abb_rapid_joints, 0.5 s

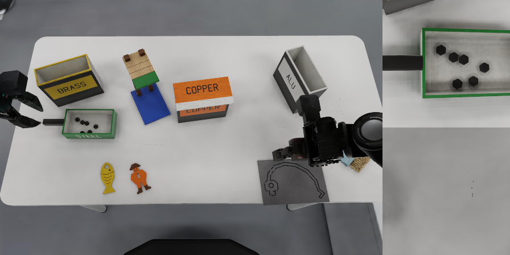R joints -37 -58 51 -96 -118 57 -55, 382 -294 7, 13 1 -99, 7 -100 0, 55. L joints -51 63 -53 -66 -2 -6 -76, 478 450 87, 6 -27 -96, -100 0 -6, 33. Camera 145 8 848, 37 -1 -93, 0 -100 1
T_ROB_R: MoveAbsJ [-37.0,-58.4,51.3,-96.3,-118.5,57.3,-55.4], vmax, fine, tool0;
T_ROB_R: g_MoveTo 55.2;
T_ROB_L: MoveAbsJ [-51.0,62.6,-53.5,-65.7,-1.7,-5.6,-75.9], vmax, fine, tool0;
T_ROB_L: g_MoveTo 33.5;

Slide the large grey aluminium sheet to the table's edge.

T_ROB_R: MoveAbsJ [-34.5,-61.1,50.7,-100.2,-118.9,54.7,-55.5], vmax, fine, tool0;
T_ROB_R: g_MoveTo 55.1;
T_ROB_L: g_MoveTo 34.4;
